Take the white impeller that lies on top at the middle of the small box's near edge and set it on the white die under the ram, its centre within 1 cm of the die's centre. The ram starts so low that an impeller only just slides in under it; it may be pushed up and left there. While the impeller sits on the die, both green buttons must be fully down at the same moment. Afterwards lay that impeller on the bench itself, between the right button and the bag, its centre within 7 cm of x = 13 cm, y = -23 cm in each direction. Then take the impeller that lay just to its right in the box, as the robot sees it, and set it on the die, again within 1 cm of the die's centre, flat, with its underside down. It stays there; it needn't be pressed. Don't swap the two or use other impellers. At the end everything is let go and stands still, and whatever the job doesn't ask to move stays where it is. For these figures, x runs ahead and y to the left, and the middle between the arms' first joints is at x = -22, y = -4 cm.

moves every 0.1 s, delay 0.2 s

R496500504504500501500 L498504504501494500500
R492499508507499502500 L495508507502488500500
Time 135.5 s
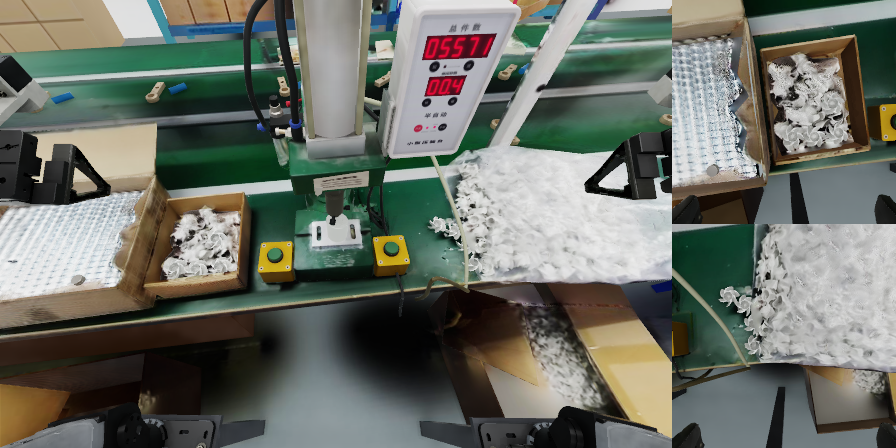C556 R594568305499589545600502499093 L419567306500589546600501499094

R484499508513497503500 L497521509502480498491
R476496507518496503500 L501529510503474497491
R467497502524495503500 L507544510501468495482
R461496501528494502500 L510555512501462494487
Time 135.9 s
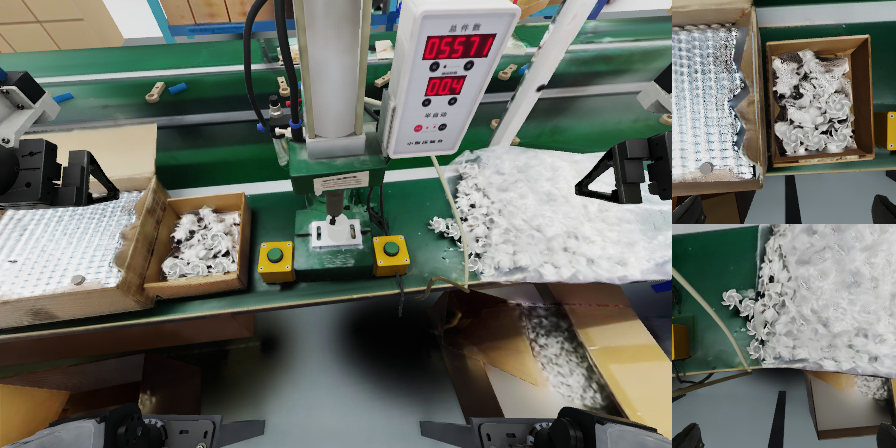C556 R592571305497588548600502501093 L419573307496590543600500510088

R455498500531493503500 L513566512499459494480
R454497501532494504500 L515571512498458493487
R454497502533495505500 L514570511497460494480
R456496502533496506500 L514571510496463495487
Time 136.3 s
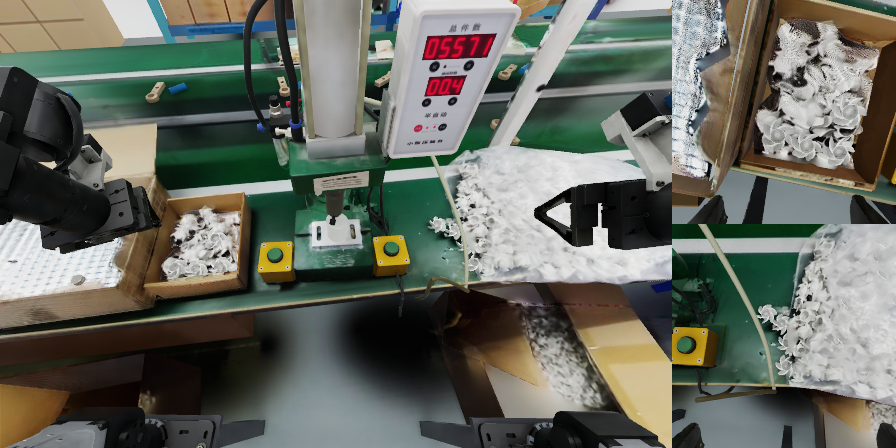C556 R578575300489576565599503514093 L425595307489594533592498538064

R457493505533499508500 L511558507496470497487
R458489508533502510500 L510547504496477498494
R458486514531506512500 L505528502498485499500
R458488518529509514500 L502517500498491500500
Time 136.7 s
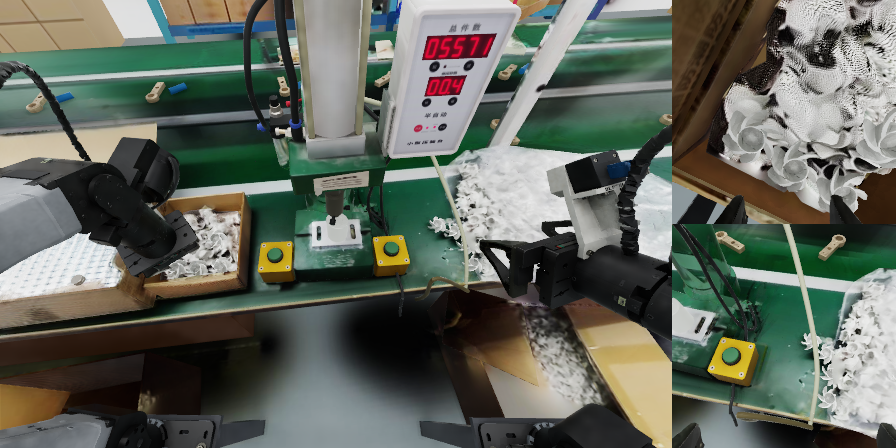C556 R560581295476556579596500529093 L431618307485597518576500565045

R459487521527511516493 L499506498498496501500
R459487522526512517493 L499501496
R461486521524512516492 L498500495
R463485519523511515495 L498500495
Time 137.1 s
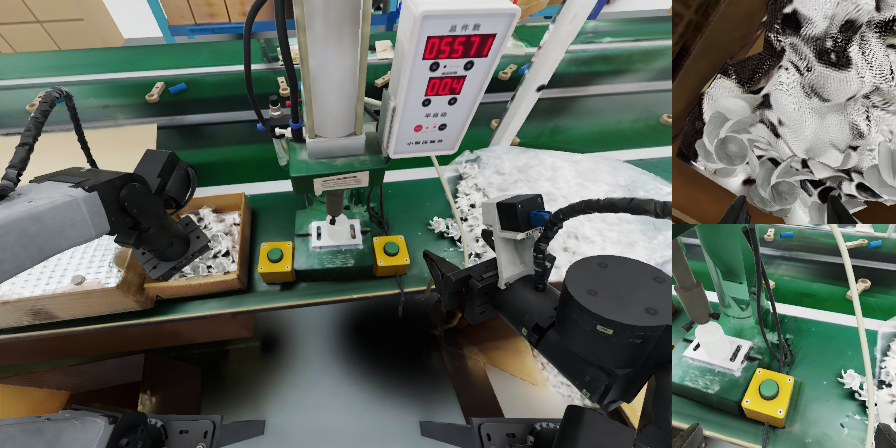C556 R543587297470537588595498533089 L432623308485598516570499571043

R467483517522510515493 L498500495498501502500
R470484515521509515500 L498500495498501502500
R470479515520509516494 L498500496498500502500
R469477514519508516500 L498500495
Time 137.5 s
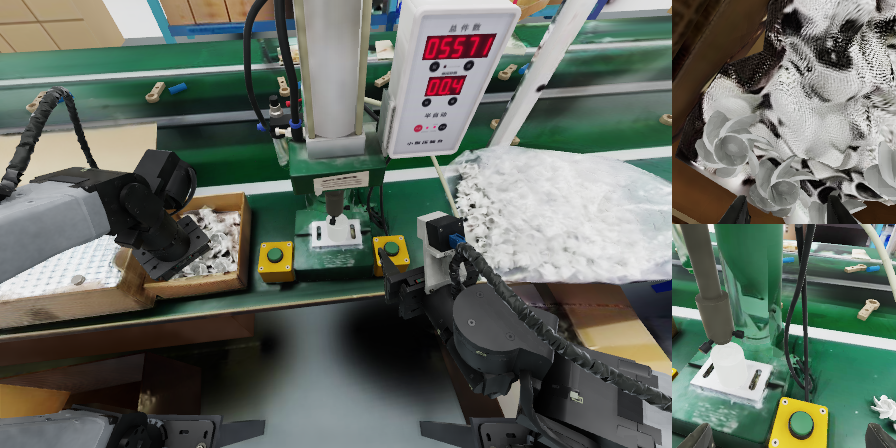C556 R528594301474524594596496528080 L432623308485598516570499572043

R471479513518508515494 L498500495
R471479512518507514495 L498500495498500502500
R473482514518507513493 L498500496
R475486516517507512500 L498500495498501502500
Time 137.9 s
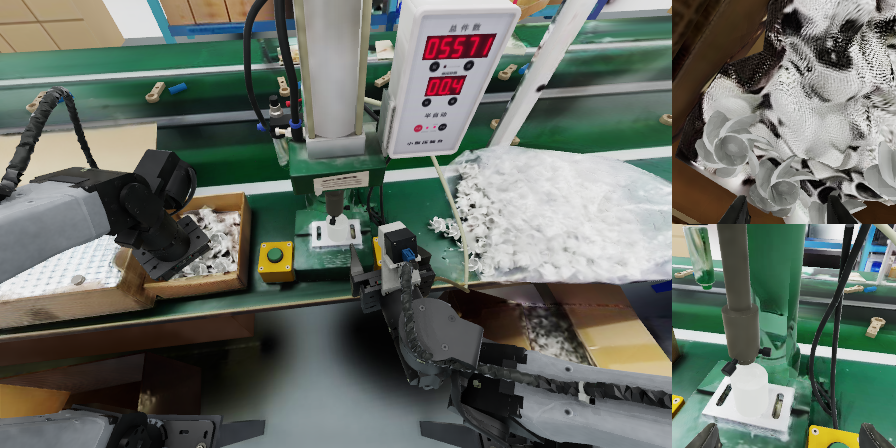C556 R517598305478511597597496523073 L432623308485598516570499572043

R475488521515506510500 L498499496
R474490524514504508500 L498500496
R479491528512503507500 L498500496
R485495532510503504500 L498499497
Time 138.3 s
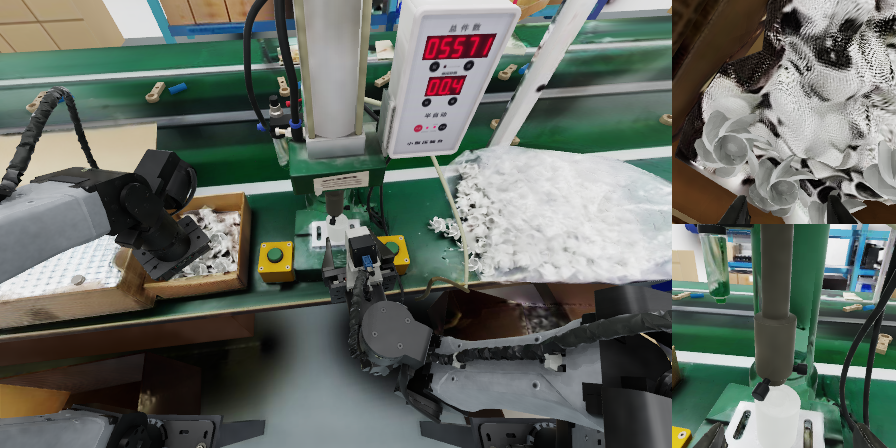C556 R507601310481499598598497519068 L432623308485598516570499572043

R493498533506503503500 L498500496
R494500531503501502500 L498500496
R495499523 L498500497
R495499517501499501500 L498500496
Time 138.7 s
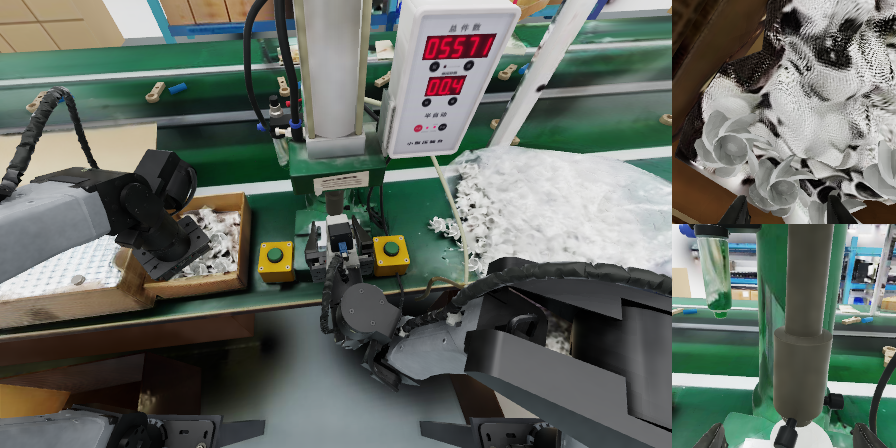C556 R502603320486492599599498514068 L432623308485598516570499571043

R498500510500500501500 L498500496
R499501506 L498500496
R501502504 L498500496
R502502503500501500500 L498500496
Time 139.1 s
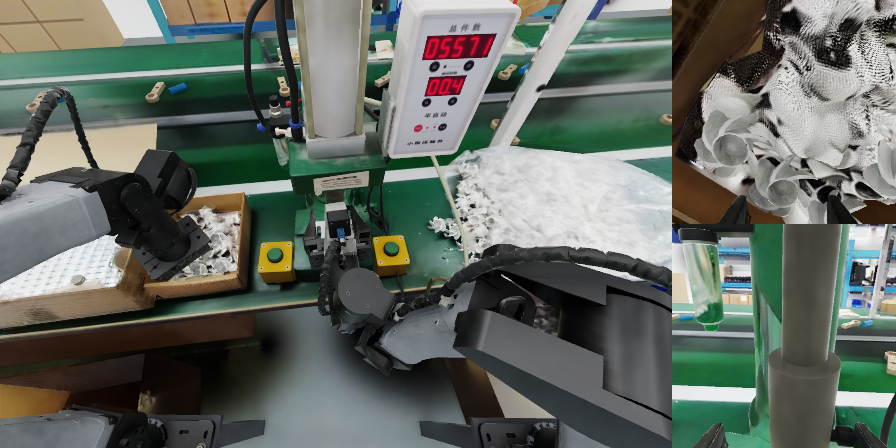C556 R502602324487491599599499513068 L432623308485598516570499571043

R502501503 L498499497
R502501503 L498499497
R502502503 L498500498
R502501503
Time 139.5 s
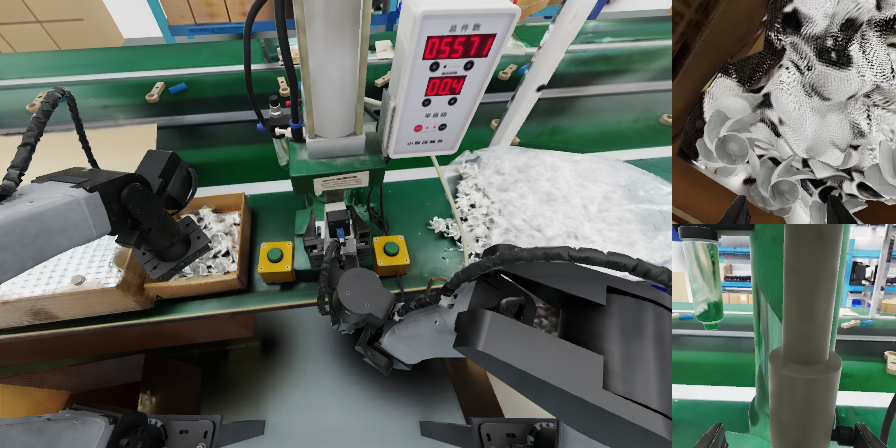C556 R502602324487491599599498513068 L432623308484597516570500571043

R502501503
R502501503
R502501503
R502501503
R501501503
R501501503
R500501502
hold
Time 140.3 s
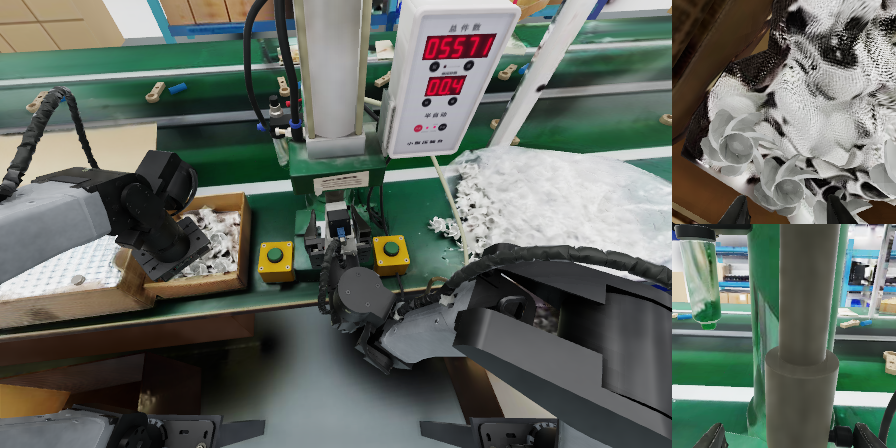C556 R502602325487491599599498513068 L432623308483597515570501571043

hold
hold
R500499501501500501460 L501503502501499499500
R500499501501500501460 L502507503
R500498500501500501460 L502512503502498499500
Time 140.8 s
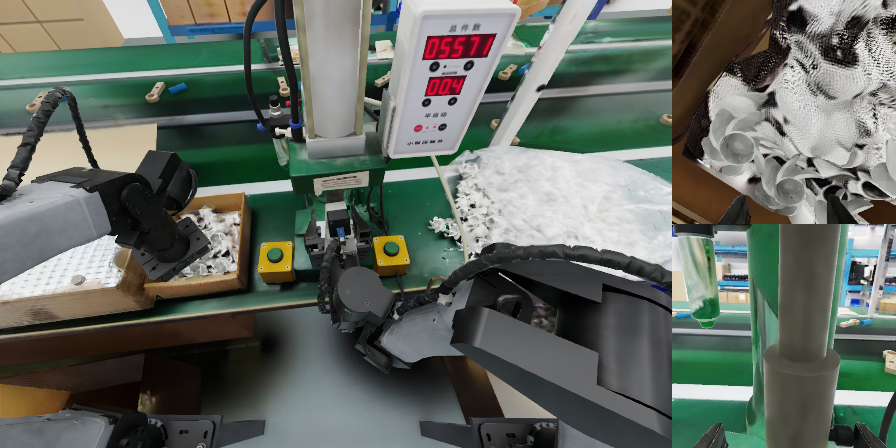C556 R502603325488491599599498512059 L432623307483597515570501571043

R497498499501498501470 L502517502
R497498499500498501471 L502520501
R497498499500498501471 L502519502501499499500
R497498499 L502516500500499500500
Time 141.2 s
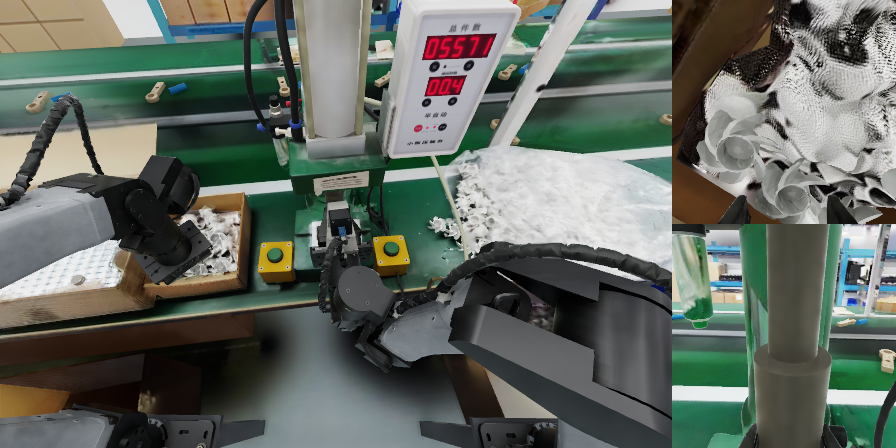C556 R503603325489491599599498511030 L432626307483597515570501571043

R496498499 L502514496498500500500
R496499499 L502513494497500500479
R496500499500498499490 L502511494496499499479
R495498500 L501510494496499499466
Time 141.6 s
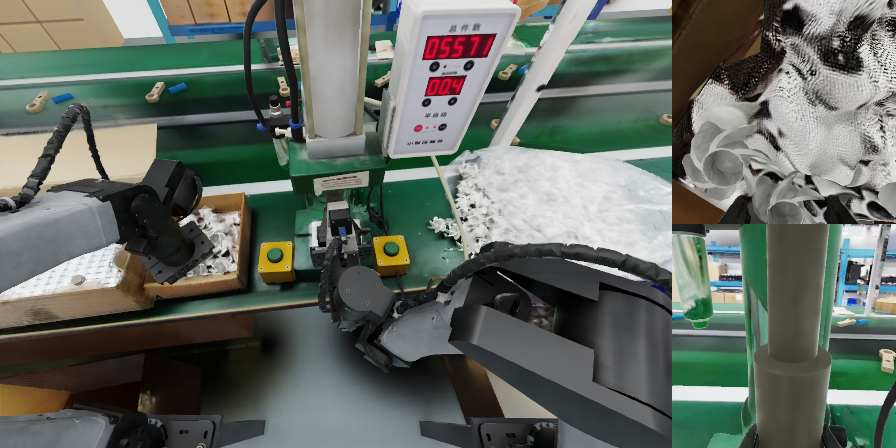C556 R503603325489491599599498511030 L432627309483597518571500571039

R494496500 L501508495497499499471
R494491500 L501508495497499499472
R493486500499497499490 L502508495497499499472
R493478500499497498490 L502507495497499499490
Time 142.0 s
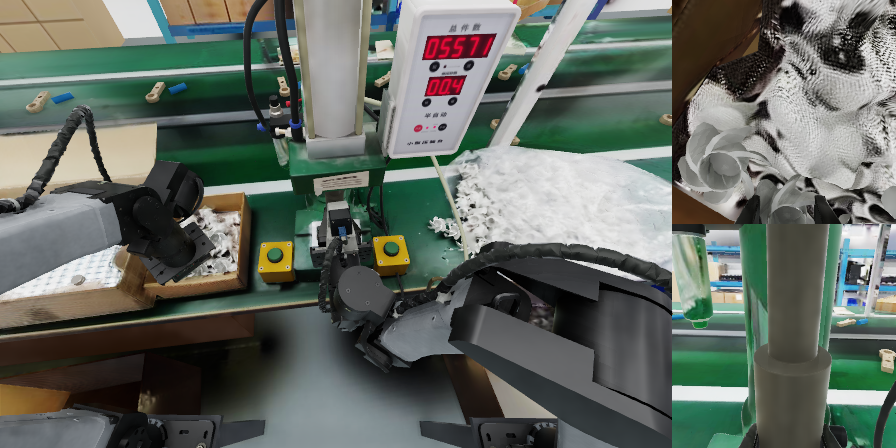C556 R503603325489491599599498511030 L432628308483597517571500571030

R493471500499497498490 L501506495496499499490
R493462500500497498490 L501504493496499499490
R493453500502497498490 L501503492495499499490
R494445500504497498490 L502496490494501499490
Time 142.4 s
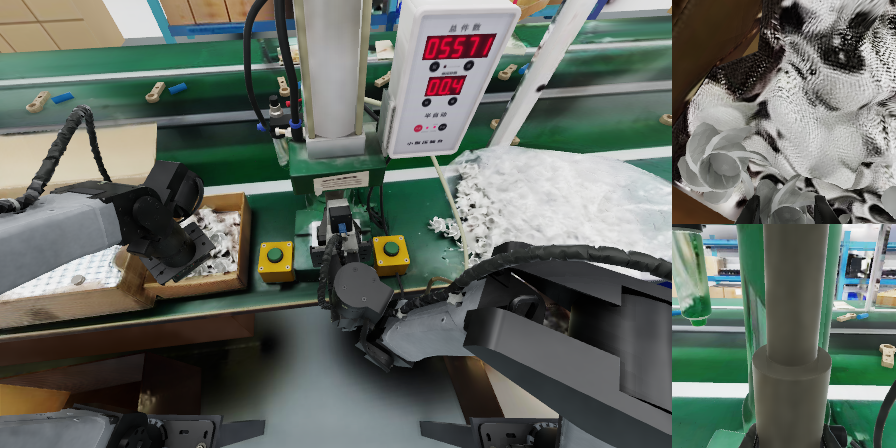C556 R503603325489495599599499511030 L432628308483597517571500571030

R494436500506497499490 L503489488493502499490
R494433500508497500490 L508478492495509498490
R495432500510497501490 L512470495496516498490
R495437499510497501490 L525465505502530497490
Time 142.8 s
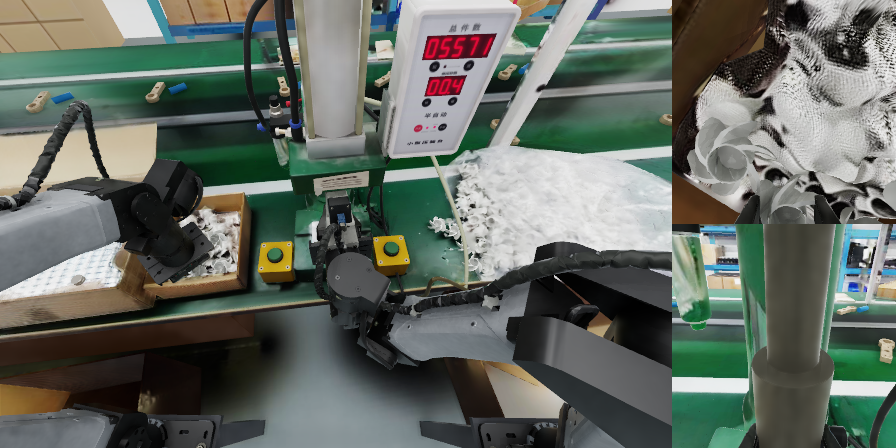C556 R503600325489500599599498511030 L432626307482597514571503570030

R496440499511497502490 L536463514508541497490
R497442498511497502490 L546475510508554497490
R498443498511497503490 L551486505507562498490
R498444497512497503490 L556490505507566498490
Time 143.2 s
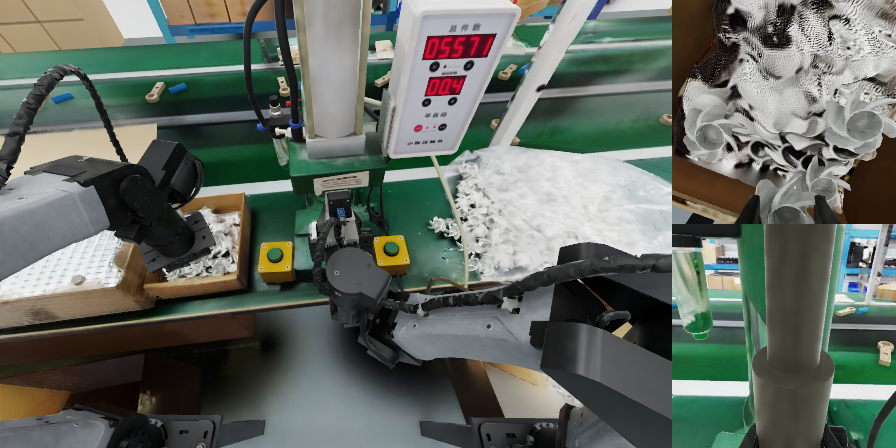C556 R503598325489500599599498511030 L438618308487597519588502547030

R499445497512497504490 L559489508508566498490
R499452497513498505490 L559491510508560497490
R499459497513498506490 L559492512507555497490
R500470497513497506490 L555495516505543496490
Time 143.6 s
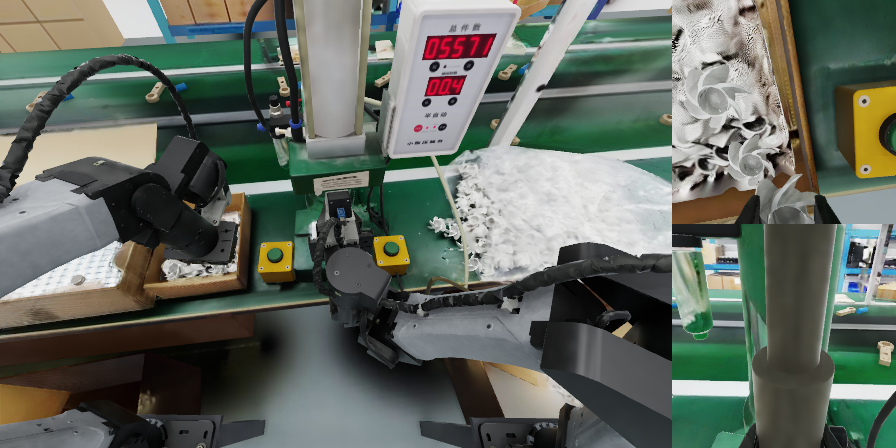C556 R503598325489500599599498511030 L453615308502597525599502487030

R500481497513497505490 L551498517504535496490
R499489497512498504490 L541499514502523496490
R499497497509498503490 L533499511501515496490
R498497498506499501490 L522498508501508496490
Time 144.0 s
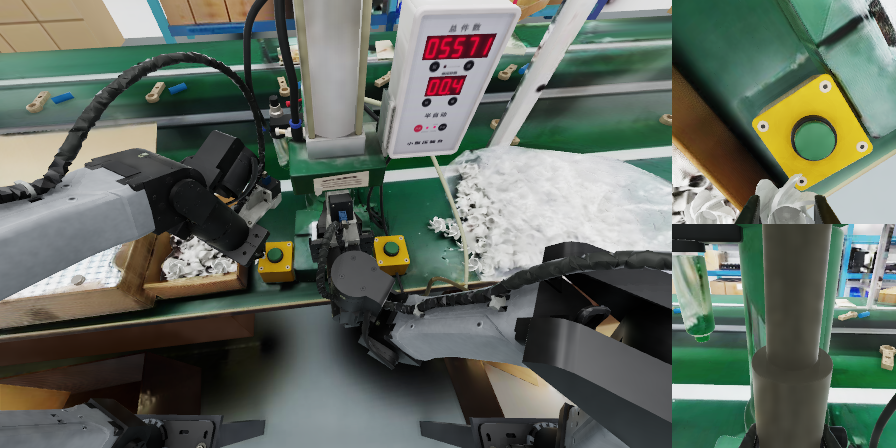C556 R503598325488496599599500512030 L466616311511597523585503447030

R497497498504498500490 L513498506501503497490
R497495498503498500490 L509497504501501496490
R497495499502498499490 L508498503501501496490
R497495498502498499490 L508498503501501496490
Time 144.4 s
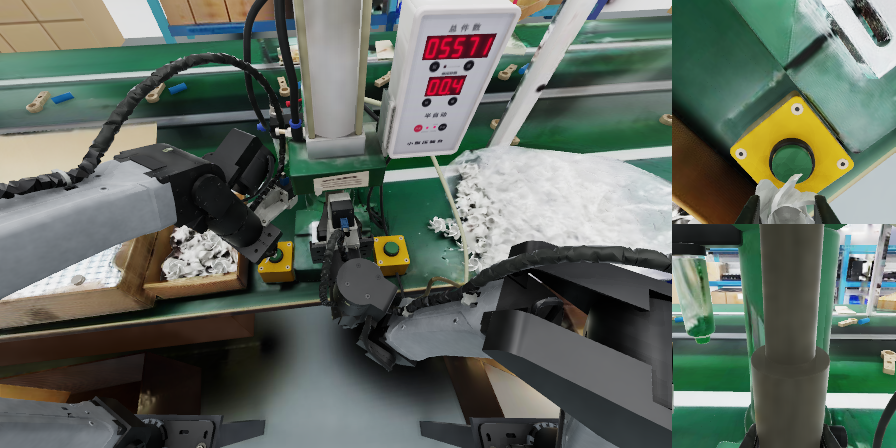C556 R503599325489492599599500511030 L470617312513597522580503440030

R497495498502498499490 L508498503501501496490
R497495499502498499490 L508498503501501496490
R497495499502498499490 L508498503501501496490
R497495499502498499490 L508498503501500497490
R497495498502498499490 L506498503
R497495498502498499490 L505498502
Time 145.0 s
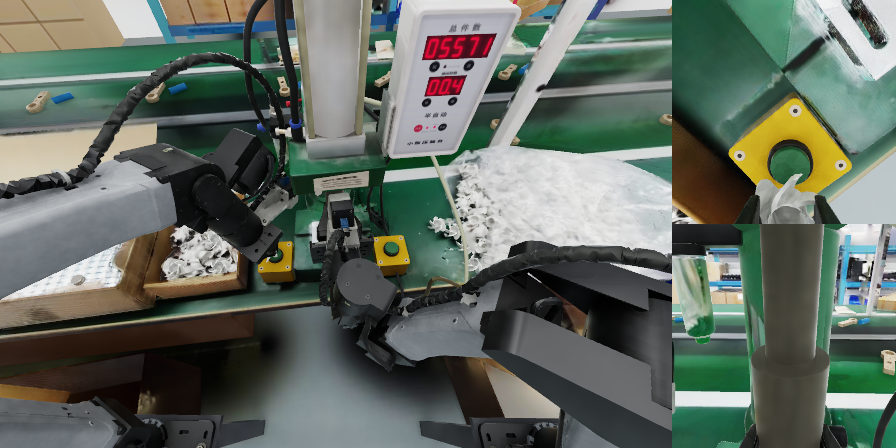C556 R503599325489492599599500511030 L471617312514597522580502440030

R497495499502498499490 L504499502
R497495498502498499490 L504499502
R497495498502498499490 L503498502
R497495499502498499490 L503499502
R497495499502498499490 L503499502
R497495498502498499490 L503499502
R497495498502498499490 L503499502
R497495499502498499490 L503499502
R497495498502498499490 L503499502
R497495498502498499490 L503499502
R497495498502498499490 L502498502
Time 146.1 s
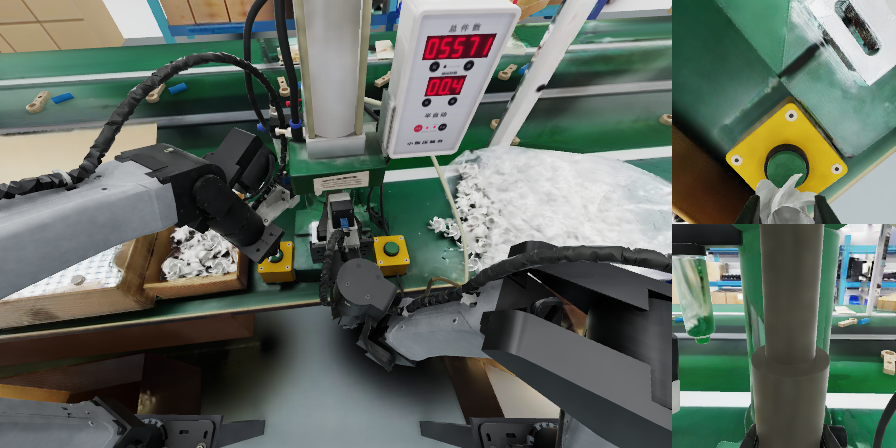C556 R503599325489492599599500511030 L472617313515596522580502440030

R497495499502498499490 L502498502
R497495499502498499490 L501498501
R497495499 L501498501
R497495499 L501498501
R497495499 L501498501
R497495499
R497495499502498499490 L501498501
R497495499
R497496499
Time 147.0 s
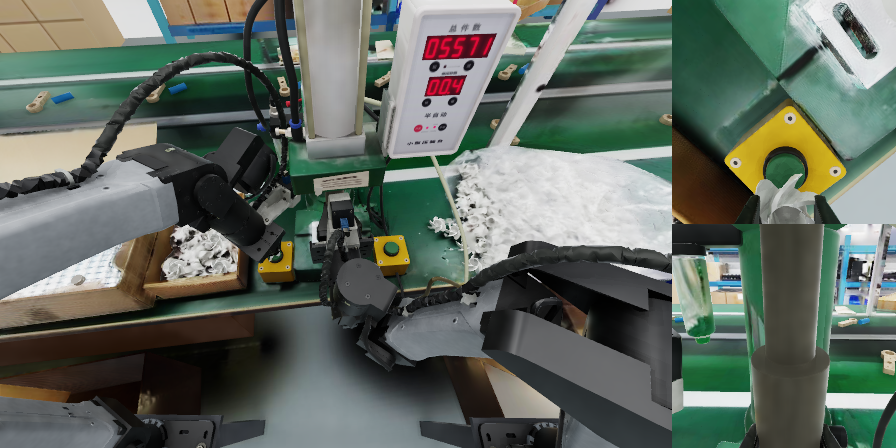C556 R503599325489492599599500511030 L472616313515596522580501440030

R497495499
R497496499
R497496499 L501501502500501499490
R497495499 L502502504
R497495499 L502505504
R497496499 L501507504
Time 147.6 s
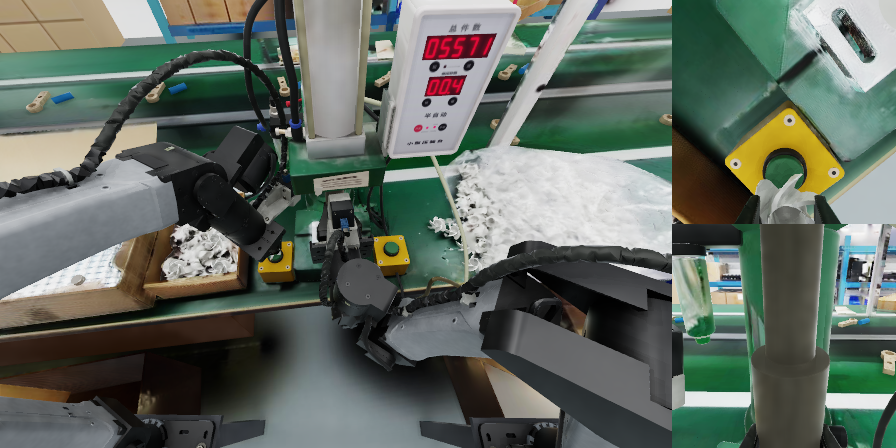C556 R503599325489492599599500511030 L472616313516596522580501440030

R497496499 L500508504
R497495499 L500510503
R497495499 L499511501
R497496499 L497513499
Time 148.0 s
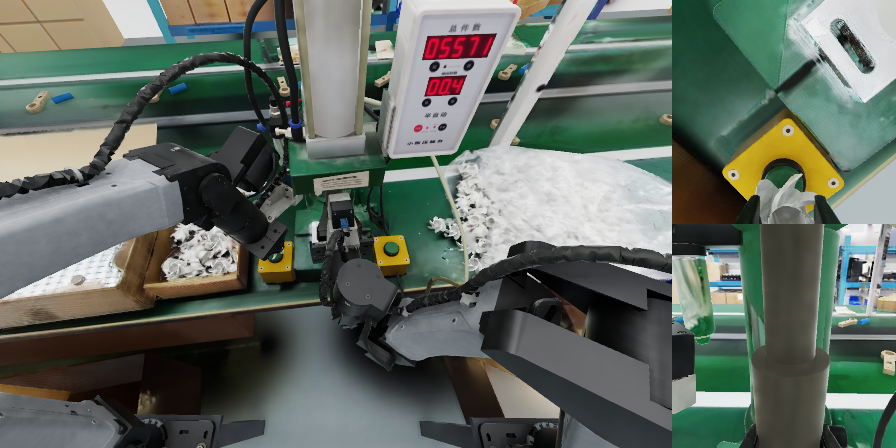C556 R503599325489492599599500511030 L474617314517596523580500440030

R497495499 L496511497
R497496499 L495510496
R497496499 L496508496
R497495499 L495507495
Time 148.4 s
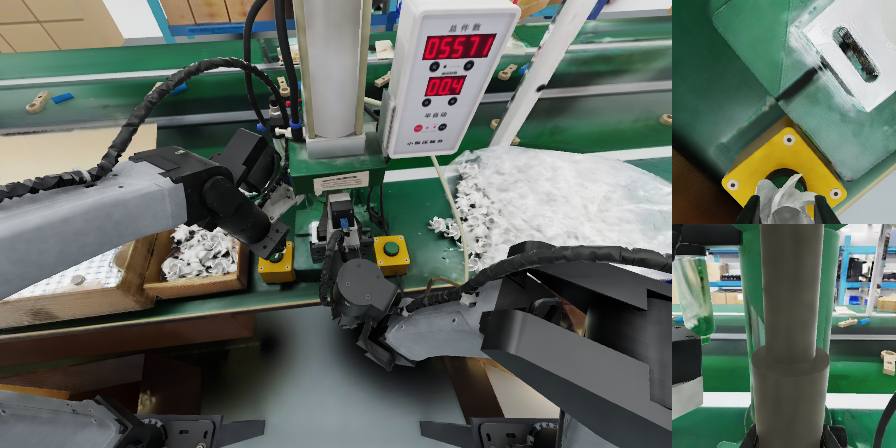C556 R503599325489492599599500511030 L474618315517596524580501440030

R497495499 L495507495498500502517
R497496499 L495507495498500502517
R497496499 L495507495498500502515
R497496499 L495507496
R497495499 L495507495
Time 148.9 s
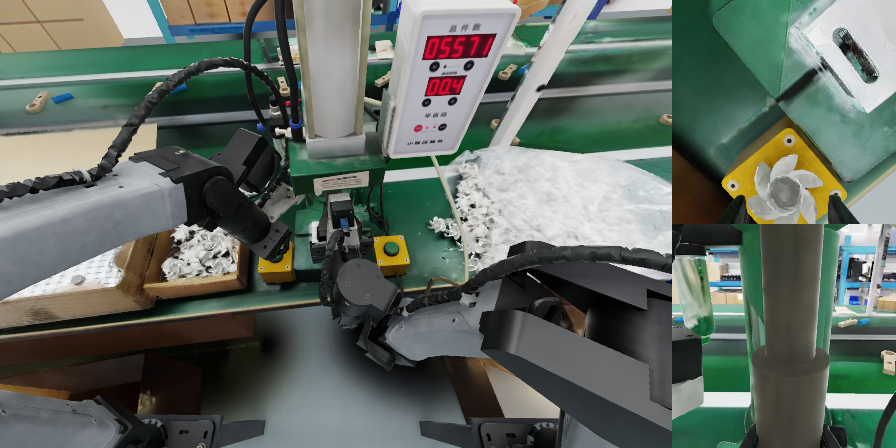C556 R503599325489492599599500511030 L474618315517595524580501440045

R497495499 L495507495
R497496499 L495507496498500502530
R497495499 L495507495498500502530
R497495499 L495506496498500502517
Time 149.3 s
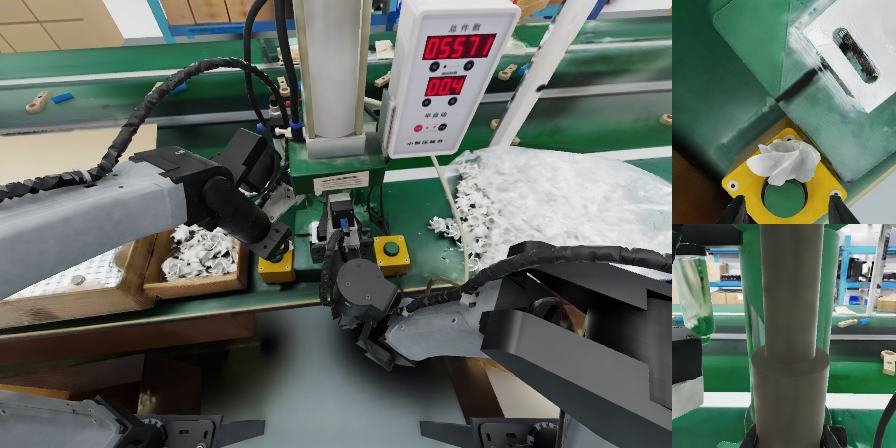C556 R503599325489492599599500511030 L474618315517595524580501440051

R497496499 L495507495
R497496499 L495507496
R497496499 L495506496
R497495499 L495507496
R497496499 L495506496
R497496499 L495506496
R497496499 L495506496
R497496499 L495507496
R497496499 L495506495
R497496499 L495506495
R497496499 L495506496
R497496499 L495505496
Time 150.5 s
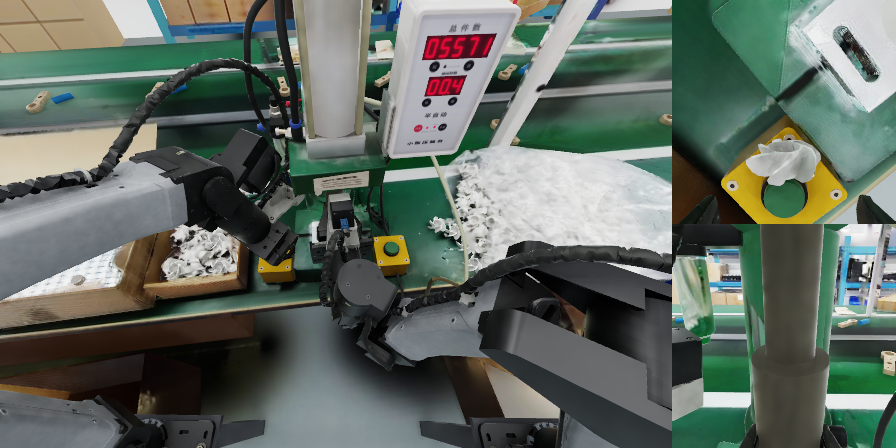C556 R503599325489492599599500511030 L474618315517596524580501440074

R497496499 L496505496
R497496499 L496505496
R497496499 L496505496
R497496499 L496505496
R498496499 L496505496
R498496499 L496504497
R498496499 L497503498
R498496499 L498501499
R498496499
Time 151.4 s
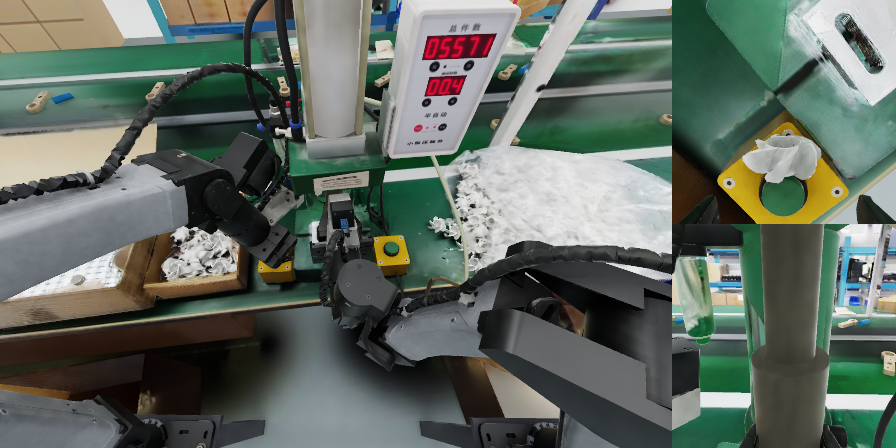C556 R503599325489492599599500512030 L473620314517596523580500440074

R498497499
R498496499
R498497499
R499497500
R499497500
R499497500
R498497499
R499497500 L504499505502502499500
R499497500 L508497510504503497500
R499497500 L511499515504504496489
R498497500 L513500519505504496489
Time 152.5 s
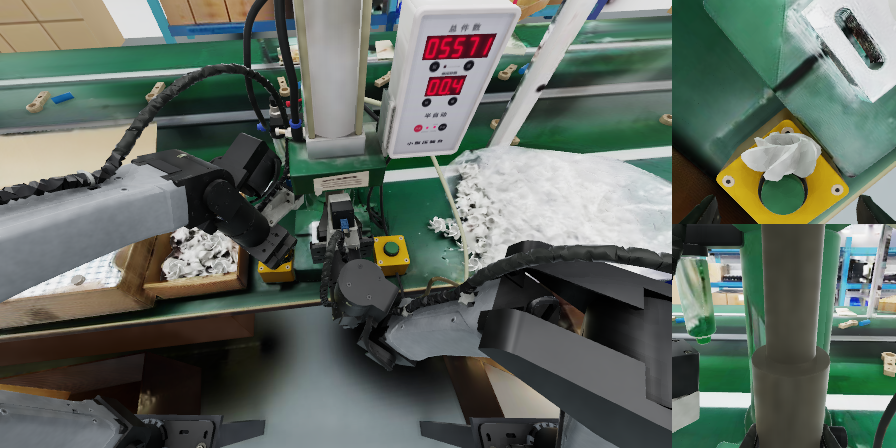C556 R503599325488492599599500512030 L473620314516596522579500439074

R499497500 L515503520505504496484
R499497500 L515503522505504496490
R499497500 L512504518504502496493
R498497500 L509505514503501497500
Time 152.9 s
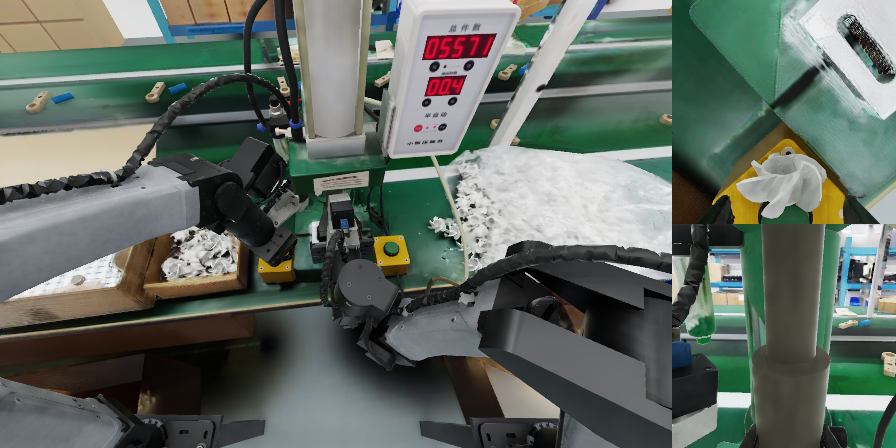C556 R503599325488492599599500512030 L475623316516596522577501436058

R499497500 L507500511503500497500
R499497500 L505498509503499497500
R499497500 L504497507502499498500
R498497500 L503496505
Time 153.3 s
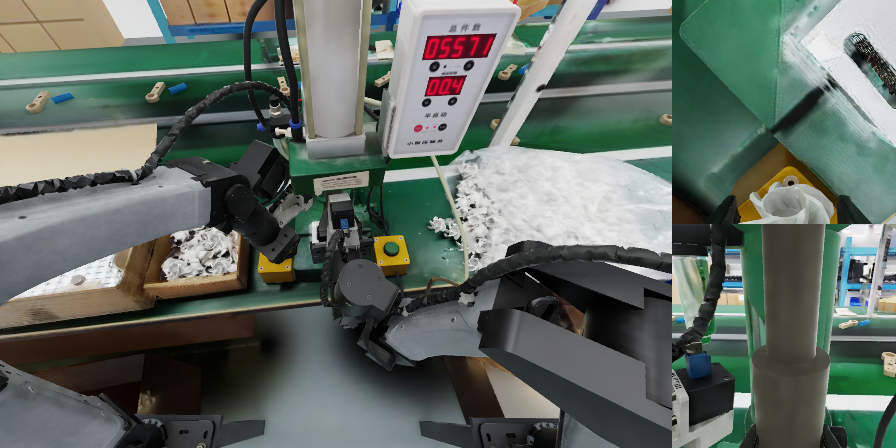C556 R503599325488492599599500512030 L476626318517596522576501435054

R499497500 L503496505
R499497500 L503496505
R499497500 L503496505
R499497500 L503496505
R499497500 L503496505
R499497500 L503496505
R498497500 L503496505
R499497500 L503497504
R499497500 L502498503
R499497500
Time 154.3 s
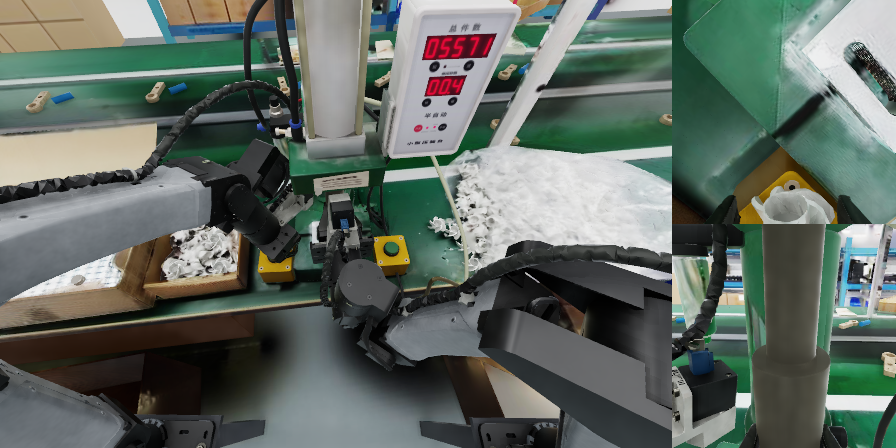C556 R503599325488492599599500512030 L476625319518596523576502435054

R499497500
R499497500
R499497500
R499497500501500500533 L500500500499500500460
R499497500501500500533 L500500500499500500460
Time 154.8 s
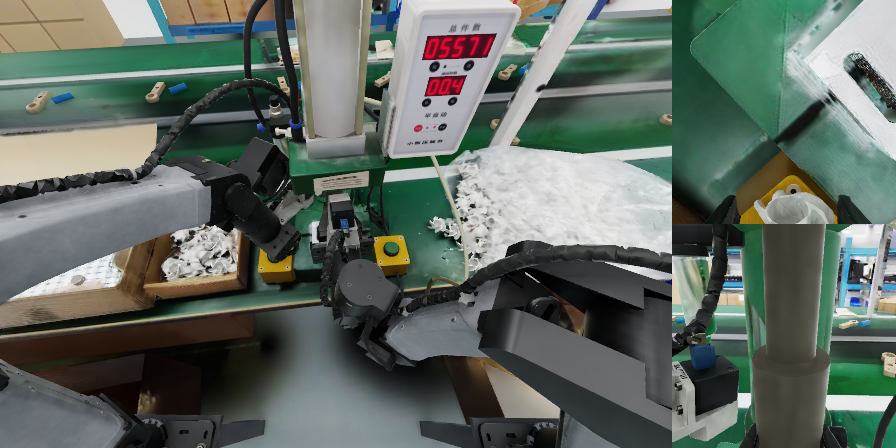C556 R503599325488492599599500512030 L477625320518595524577502436054

R500498500500500502527 L500500500499500500465
R511512502495506507500 L499500499499500500471
R513513503494507510500 L499500499499500500471
R513513503494507512500 L499500499499500500471
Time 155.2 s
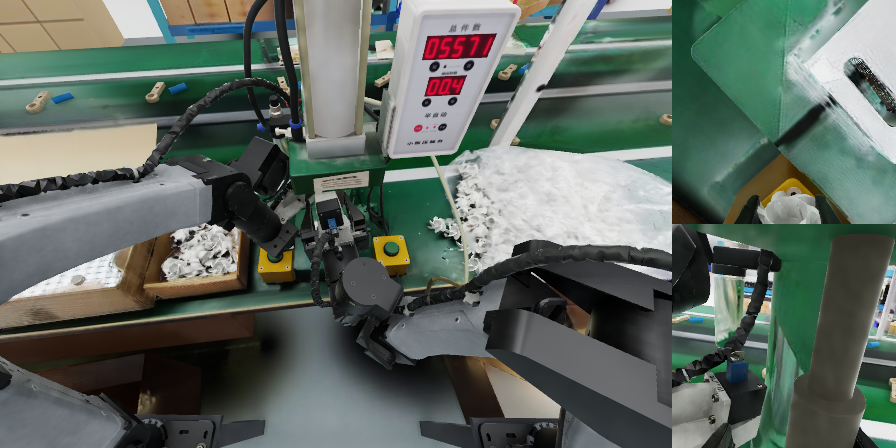C556 R499595325480487597598489518061 L477625320518595524577501436030

R513513503493507513500
R513513503493507514500 L499500498
R513513503493507514500 L499500498
R514514503493507514500 L499500498
